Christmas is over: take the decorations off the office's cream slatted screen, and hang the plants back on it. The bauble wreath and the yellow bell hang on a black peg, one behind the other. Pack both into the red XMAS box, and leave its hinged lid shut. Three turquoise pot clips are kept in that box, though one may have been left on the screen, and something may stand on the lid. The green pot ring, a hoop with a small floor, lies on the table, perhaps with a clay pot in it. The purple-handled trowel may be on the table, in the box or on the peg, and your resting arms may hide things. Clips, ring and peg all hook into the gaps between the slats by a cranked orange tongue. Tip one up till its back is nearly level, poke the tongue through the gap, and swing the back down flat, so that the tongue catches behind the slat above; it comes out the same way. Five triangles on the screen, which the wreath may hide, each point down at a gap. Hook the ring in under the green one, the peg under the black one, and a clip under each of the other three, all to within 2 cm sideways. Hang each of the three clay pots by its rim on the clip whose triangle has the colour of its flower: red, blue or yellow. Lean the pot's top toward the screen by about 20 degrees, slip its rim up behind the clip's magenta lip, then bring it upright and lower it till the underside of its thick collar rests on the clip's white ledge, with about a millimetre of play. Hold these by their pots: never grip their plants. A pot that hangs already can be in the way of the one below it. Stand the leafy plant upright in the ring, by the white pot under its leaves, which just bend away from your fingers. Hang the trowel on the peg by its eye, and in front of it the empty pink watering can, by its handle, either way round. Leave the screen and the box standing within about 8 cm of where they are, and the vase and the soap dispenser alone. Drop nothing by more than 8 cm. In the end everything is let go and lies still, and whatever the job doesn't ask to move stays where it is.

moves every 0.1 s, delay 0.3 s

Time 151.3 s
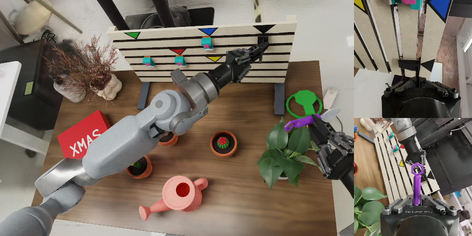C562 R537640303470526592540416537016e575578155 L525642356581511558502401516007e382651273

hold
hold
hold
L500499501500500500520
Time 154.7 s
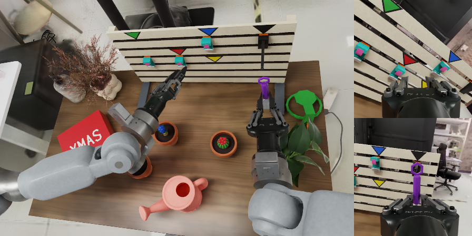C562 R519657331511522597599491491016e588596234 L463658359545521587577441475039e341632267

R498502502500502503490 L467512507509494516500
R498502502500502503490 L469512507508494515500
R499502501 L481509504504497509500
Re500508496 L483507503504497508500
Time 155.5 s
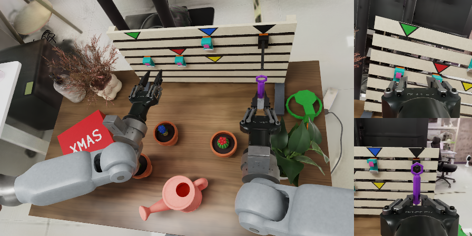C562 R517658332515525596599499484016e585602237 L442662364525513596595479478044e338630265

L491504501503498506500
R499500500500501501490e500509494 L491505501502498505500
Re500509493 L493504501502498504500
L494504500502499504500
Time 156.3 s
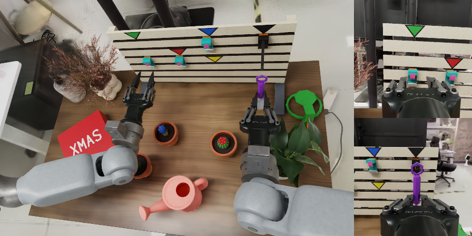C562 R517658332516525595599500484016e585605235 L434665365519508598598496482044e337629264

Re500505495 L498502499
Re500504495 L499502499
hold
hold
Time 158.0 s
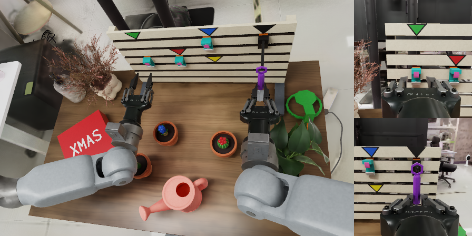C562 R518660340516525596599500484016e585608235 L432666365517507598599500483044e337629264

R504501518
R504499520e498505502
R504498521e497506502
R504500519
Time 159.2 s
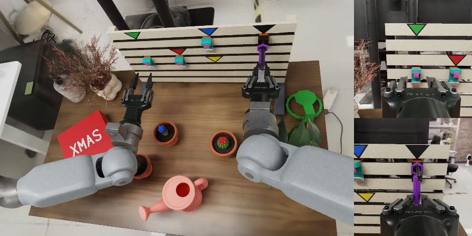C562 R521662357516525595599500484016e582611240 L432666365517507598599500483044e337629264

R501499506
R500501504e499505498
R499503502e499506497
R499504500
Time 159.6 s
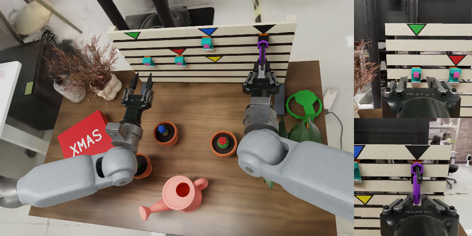C562 R521662360516525595599500483016e581611241 L432666365517507598599500483044e337629264

R499502500
hold
hold
hold
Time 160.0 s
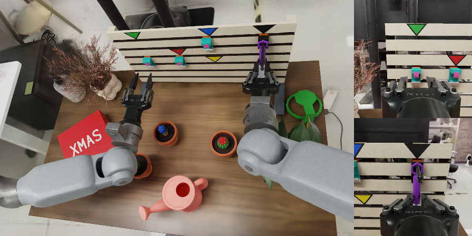C562 R521663360516525595599500483016e581613241 L432666365517507598599500483044e337629264

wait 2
R500500500500500500524
R500501500500500500524
R500501500500500500521
R500501500500500500508
hold
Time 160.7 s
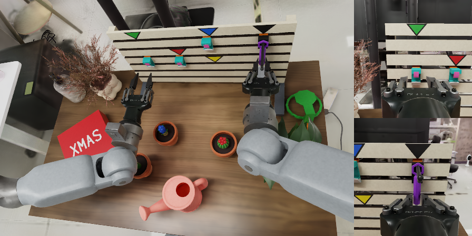C562 R521663360516525595599500483025e581613241 L432666365517507598599500483044e337629264

hold
hold
hold
hold
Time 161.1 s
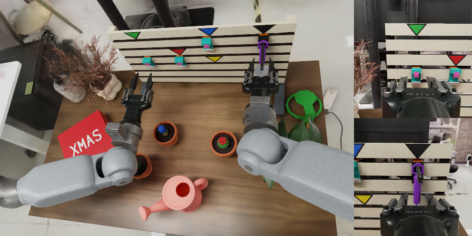C562 R521663361516525596599500483039e580613241 L432666365517507598599500483044e337629264

hold
hold
hold
hold
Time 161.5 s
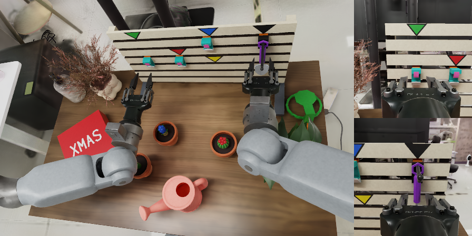C562 R521663361516525596599500483039e580613241 L432666365517507598599500483044e337629264

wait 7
R498497487 L502500512
R496494478 L504501522
R496496479 L503498522
R496496485 L501498518
R498496487 L502500516
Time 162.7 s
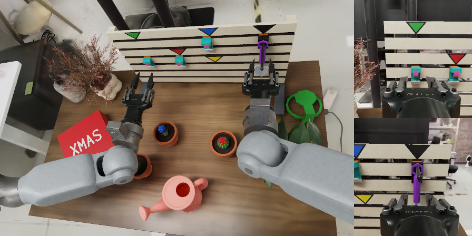C562 R521662358516525596599500483039e581612240 L433667367518508598598500482044e338630265

R498497488 L502498517
R499497490 L501499514
R499498492 L501498511
R500498495e501503493 L501498507
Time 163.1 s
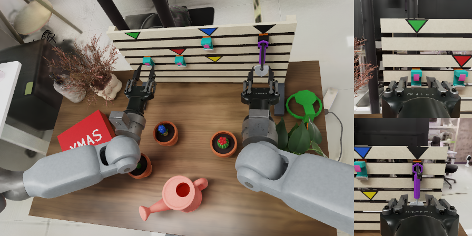C562 R520660352516525596599500484039e582612237 L434667374517508598598500483044e340630267

R500499495e501503492 L501497504500500500460
R500498494 L500498503500500500460
R500497494 L500497503501500499468
R500497494 L500497502501500499476
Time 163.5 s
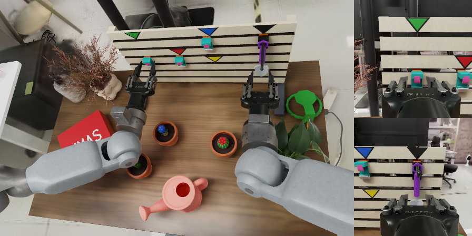C562 R519660349516525596599500484039e583612235 L434667377517508598599500483038e341631268

R500498494 L501497502500500500476
R500499496 L501497502500500500476
L500497502
L500497502
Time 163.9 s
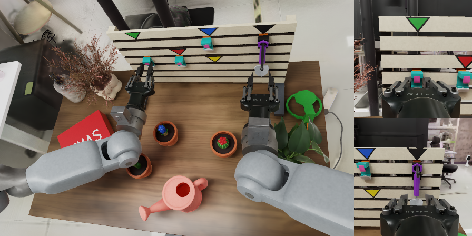C562 R519659347516525596599500484039e583612234 L434667377517508598599500483025e342631269

L500497502
L500497502
L500497502
L500497502
L500497502
L500497502
L500497502
L500497502
L500497502
L500497502
L500496501494500501490
L500494501488500502490
L500493500486500502490
L500493500486500502490
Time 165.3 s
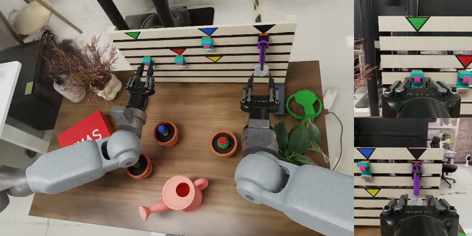C562 R519659346516525596599500483039e584612233 L434667377517510598599500483026e341630269

L500493500487500502490
L500493500487500502490
L500494500487500502490
L500494500488500502490
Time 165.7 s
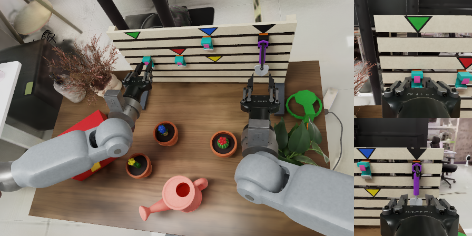C562 R519659346516525596599500483039e584612233 L434667377516531594599500483026e339625271

L500494500488500502490
L501495499488500502490
L501495500489500502490
L500496501489500503490
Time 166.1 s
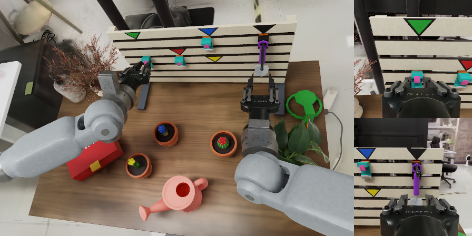C562 R519659346516525596599500483039e584612233 L434666377515550586599499483026e339621274

L499496501489499503490
L499496501489499502490
L499496502489500502490
L498497503489500502490e507479515
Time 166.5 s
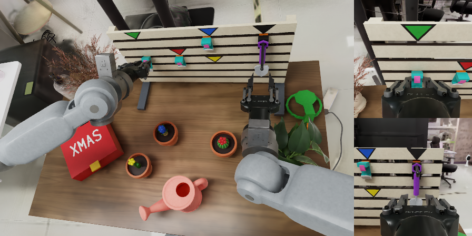C562 R519659346516525596599500483039e584612233 L434665376513564575598500483026e342617279

L498497503490499502490e507474517
L496497503490499503490
L498499502494499502490
L498499504
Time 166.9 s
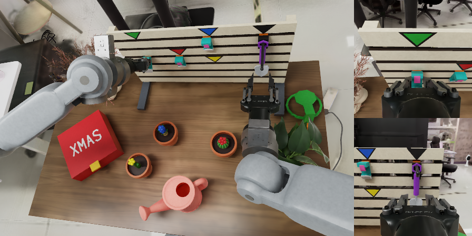C562 R519659346516525596599500483039e584612233 L435664375512577563598499482026e345612284

L499500502e499495501
L499499501e498495501
hold
hold
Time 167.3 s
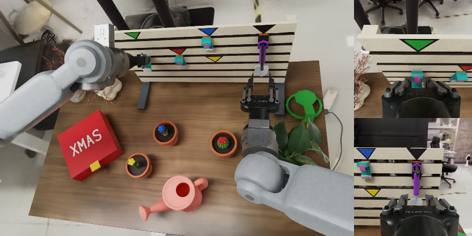C562 R519659346516525596599500483039e584612233 L434664376510581557599500483026e347608288

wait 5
R512497491493497500500 L499499500496500501490
R523494483486495501500 L499498499492500501490
R521488488492498501500 L501499500494500501490e504480509
R518487487493497501500 L500500500495500501490e504475509
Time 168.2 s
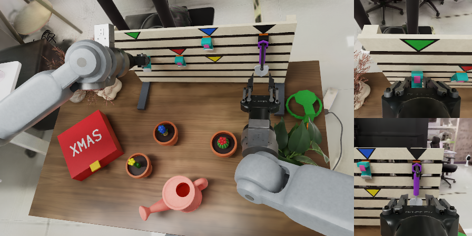C562 R519660345515528595599500485039e584611232 L434664376510582556599500484026e347606288

R521493480487494501500 L500500500493501502490
R523487486492497500500 L500501500494501502490
R521487486492497501500 L500501500493500502490e508479509
R521492479488495501500 L500500498491500502490e510473510
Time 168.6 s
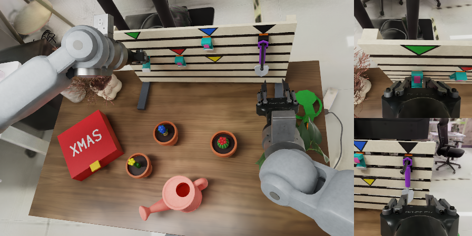C562 R527659338508544589600499491039e590599219 L434663375509587548599499483026e349599292

R521487488494498500500 L499499501495500502490
R516489489494498500500 L498502500495500502490
R515492484490496501500 L499502499493500502490e510478507
R520487486492497501500 L500500500493500501490e511466507
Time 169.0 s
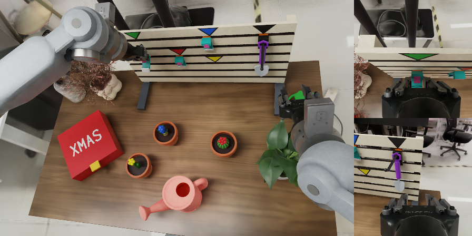C562 R535656332503557582600499497039e593589205 L434662375508591540599499483026e352593295

R520489488493498500500 L497500500494500502490
R516492489493499500500 L496504495497500502490
R513491491495499501500 L497505492
R510493493496499501500 L498507488
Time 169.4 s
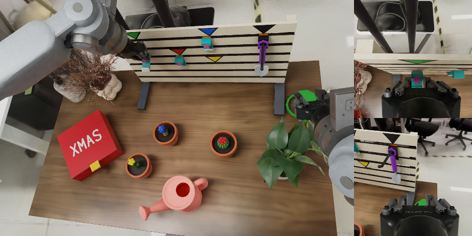C562 R542653325499567574600499502039e592584194 L434662374507595531599498483026e355584297

R510495494496500500500 L499506487
R507495496497499500500 L500506482
R506495497498499500500 L502507478
R505497498 L515510476499500500490e504495502
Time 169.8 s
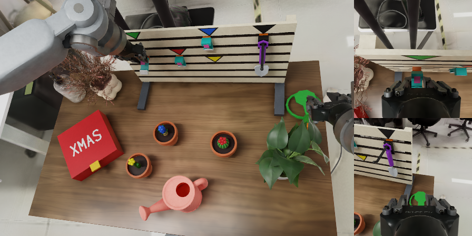C562 R547650321497573568600500504039e591582189 L433662372506595531599499484026e355579297

R503498499499500501500 L526512475499499501490e514496507
R502499499 L533511475
R502499500 L519508484
R501499500499500500500 L519510485
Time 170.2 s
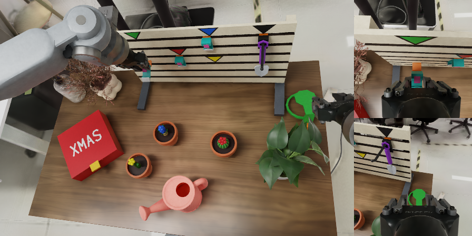C562 R549649319497575566600500505039e591582188 L436664366505595531599499486026e354578297

R501499500 L526510484
R501498501 L535512478
L520509486
L521508490499502500490
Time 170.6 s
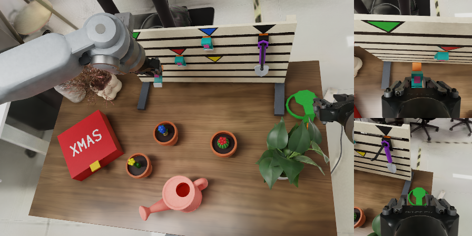C562 R549649319496576565600500505039e591582188 L446666361504595531599500486026e360578300

R501500500 L529509491
L537511488
L521508493
Re500495501 L521507496500501500490e517513504
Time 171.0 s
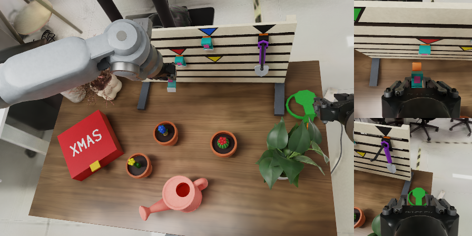C562 R549649319496576565600500505039e591582188 L456669356505595531599500485026e368580303

R500500500e500495501 L528508498501500500490e523516505
R500501498 L536510493
L522507497500500500490
L516506500
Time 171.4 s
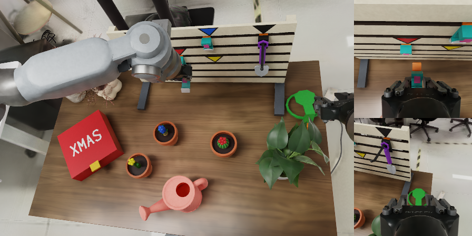C562 R549649319496576565600500505039e591581188 L467671355505595532599500484026e377582305

L516507499500500500490
L518507498
L514506498500501500490e511512500
L511506498e508513500
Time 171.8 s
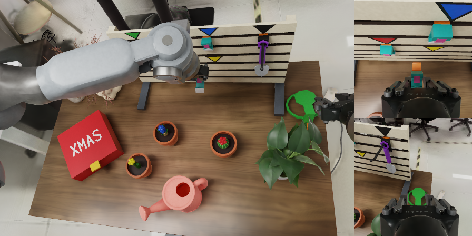C562 R550649319496576565600500505039e591581188 L476672355506594533599500484026e385585307

L509506496
L508505498
L506504498500500500490
L506505497
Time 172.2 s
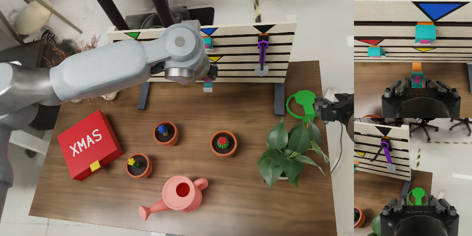C562 R550649318496576565600500505039e591581188 L483673355506594534599499483026e390588307

L506505496
L507505497
L504505498
L502504497
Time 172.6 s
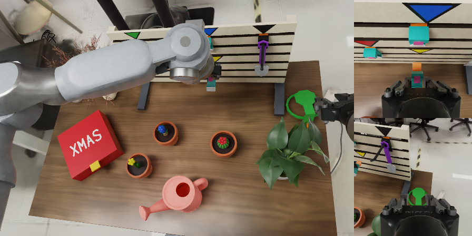C562 R550649318496576565600500505039e591581188 L485673356506594535599499484026e393589307

L501504496
L501504496
L501504496
L501504496
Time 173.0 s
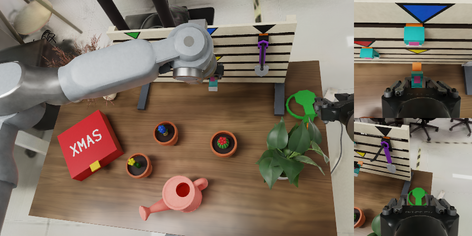C562 R550649318496576565600500505039e591581188 L486674356506594535599499484026e394589307

L501503497
L501502498
hold
hold
hold
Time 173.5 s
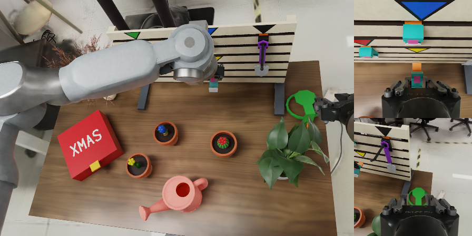C562 R550649318496576565600500505039e591581188 L486674355506594534599499484026e394589307

hold
L501500505501500500490
L502501510502500500490
L502501513
L502500513502500500490
L502498513
